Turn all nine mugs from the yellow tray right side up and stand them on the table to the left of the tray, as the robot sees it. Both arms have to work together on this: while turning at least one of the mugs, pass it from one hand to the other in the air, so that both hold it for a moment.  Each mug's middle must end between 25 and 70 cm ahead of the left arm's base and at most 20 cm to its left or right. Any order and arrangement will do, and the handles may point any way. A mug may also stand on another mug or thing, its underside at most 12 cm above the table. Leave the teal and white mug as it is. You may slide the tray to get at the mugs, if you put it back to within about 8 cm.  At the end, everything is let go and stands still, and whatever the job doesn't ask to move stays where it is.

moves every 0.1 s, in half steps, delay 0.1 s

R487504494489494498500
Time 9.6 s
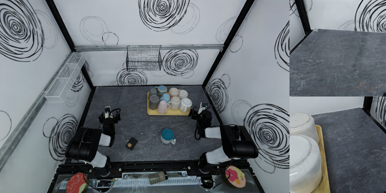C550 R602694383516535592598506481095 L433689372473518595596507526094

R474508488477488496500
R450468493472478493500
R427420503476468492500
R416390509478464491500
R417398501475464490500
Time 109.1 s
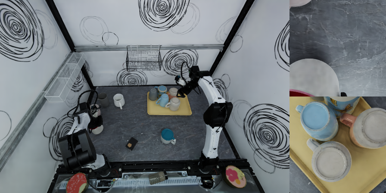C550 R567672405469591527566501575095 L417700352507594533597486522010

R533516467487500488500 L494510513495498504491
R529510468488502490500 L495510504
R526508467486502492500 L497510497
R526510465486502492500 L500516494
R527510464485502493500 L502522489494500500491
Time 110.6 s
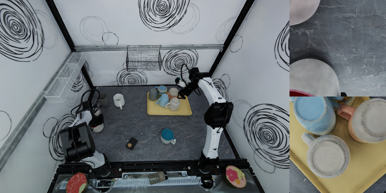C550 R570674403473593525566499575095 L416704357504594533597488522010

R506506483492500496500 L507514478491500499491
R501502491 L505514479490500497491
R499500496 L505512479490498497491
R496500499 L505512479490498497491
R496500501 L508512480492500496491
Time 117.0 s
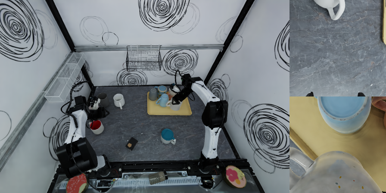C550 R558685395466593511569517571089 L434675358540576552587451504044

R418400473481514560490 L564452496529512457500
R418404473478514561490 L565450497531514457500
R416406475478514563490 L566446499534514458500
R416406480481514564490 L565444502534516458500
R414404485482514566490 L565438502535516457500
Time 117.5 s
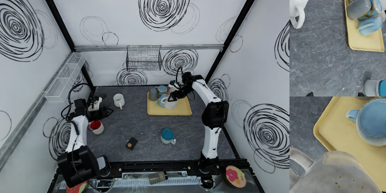C550 R547675391440580504568548556089 L445666357560552561572431489044

R414402487484512568490 L565432504538518458500
R414394487487512569490 L566426501541518460500
R416384486489510570490 L566420499541518460500
R417366488495510572490 L567422490535518457500
R435370492505504560490 L546440492527514469500
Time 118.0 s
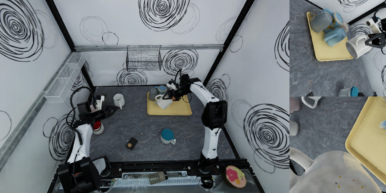C550 R535672390421561501557574537089 L457655358573523564552420469044

R438362493507504561490 L544444486522512468500
R436360489504504564490 L547442483526512467500
R433356480498504569490 L559442474529514464500
R444364482504498558490 L542446480526510473500
R448360479508496557490 L537436478538508475500
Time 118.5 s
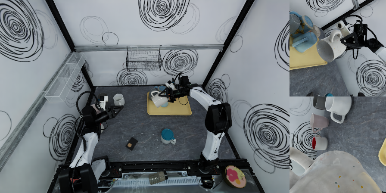C550 R525665388409540506540589521089 L467649354581501558531414458044

R452360473510496556490 L536434476547506476500
R450366457506498557490 L548470487531506474500
R448362451509496559490 L544490499516504475500
R462364465518494549490 L525490504512498481500
R475366477525492540490 L508490505510492486500
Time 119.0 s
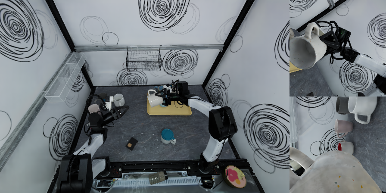C550 R517661382402520508520598504089 L476647353585484550515416448044

R482378479525494533490 L512488509509492490500
R481396471520496531490 L521494511504494494500
R479412467515496529490 L524502514501496496500
R478414470516496526490 L520500518501494497500
R484410478520500525490 L512500521501492497500
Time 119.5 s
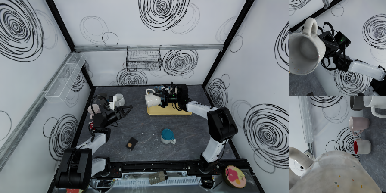C550 R514658380401511508510599497089 L481646353585481549511415448044

R491410488527502520490 L505496519504490499500
R495414491526502518490 L504492518506492500500
R493416492528502518490 L508490516506492500500
R491420488526502518490 L511488517508494499500
R489424487523502517490 L513490517506494500500
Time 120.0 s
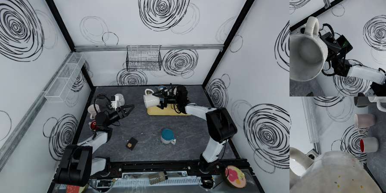C550 R512658378401507508506599491089 L483646355585481549510414449044

R492424490527500516490 L505492515507492502500
R495420493529500515490 L502490512509492501500
R499420496531502516490 L497490510509492501500
R501422496533502514490 L497490510509492501500
R501424496533502514490 L496490508507492502500
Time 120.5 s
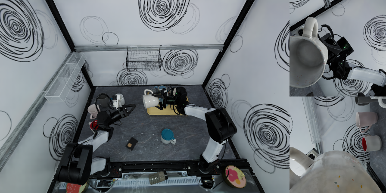C550 R511658377400505508504599488089 L485646356585481549510414449044

R501424496533500514490 L496490508506492500500
R501426496530500512490 L498492505506494500500
R501434496528500511490 L499492503506496500500
R499450498520500508490 L498494501
R498470501515500505490 L499494498
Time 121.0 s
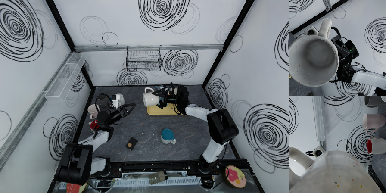C550 R511651376400500509500600498089 L485646357583481552513415448044

R497486503507500502490 L499494498
L501494497
R499504503 L501496497
R499506503 L501496497
R499506503
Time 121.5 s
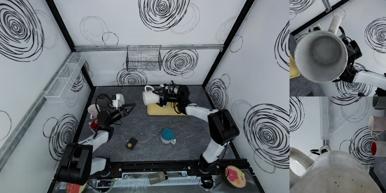C550 R511648376400498508498600503089 L485645357583480552513416447044

R499506503
R501508502
R501508502
R501508502
R501508502
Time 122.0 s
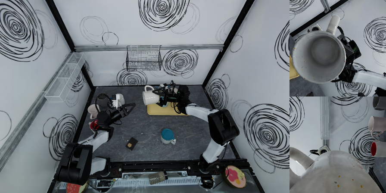C550 R511647376400498508498600504089 L485645357583480552513416447044

R501506502
R501506502
R501504502
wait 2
L509502512498496501500
L517500524499492503500
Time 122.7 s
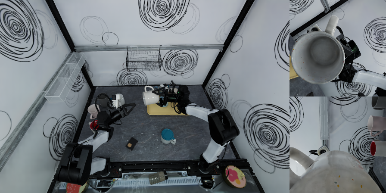C550 R511648376400499508499600503089 L485645357583480551513416446044

L540494539499492503500
L556494550497492503500
L549500546495492504500
L549502546493492505500
L553500547495492504500
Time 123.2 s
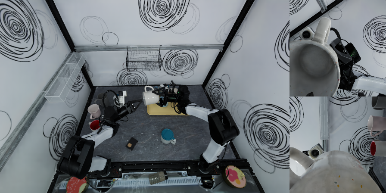C550 R511648376400499508499600503089 L496641362583479551513418444044

L546502539495496504500
L543504535495496504500
L540504534494496502500
L539502531
L532504522494500502500
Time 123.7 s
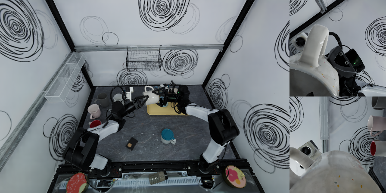C550 R511648376400499508499600503089 L507638368584478550512418444044

L513508517495498504500
L504508511
L501510508497498503460
L500512506495498504460
L502510506497500503478
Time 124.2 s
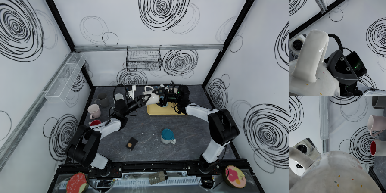C550 R511648376400499508499600502089 L508638369584479551513418444017

L501510504496500501490
L501510504496500501490
L501510504496500501490
L501510504
L501510504
R499502503501502502514 L501510504
R499500503501502502507 L501508504
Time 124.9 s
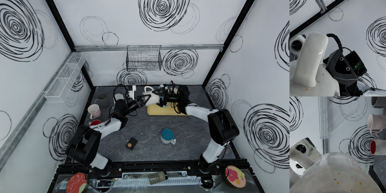C550 R511648376400499508499600502089 L508638369584479550513418444011

R501500502503502501506 L501508502
hold
R499496498
R499496498
R505496496503498501500 L499500496
R508496493 L498500494
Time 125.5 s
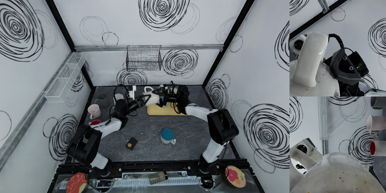C550 R510649376400499508499600502095 L508640370583480551514417445011

R533496486503494501500 L488500490498504501490
R558496477503490501500 L477500485
R582502479506492498500 L464512483496504506490
R599502485511496494500 L450518484495500510490
R580500481511494494500 L450514491497496510490
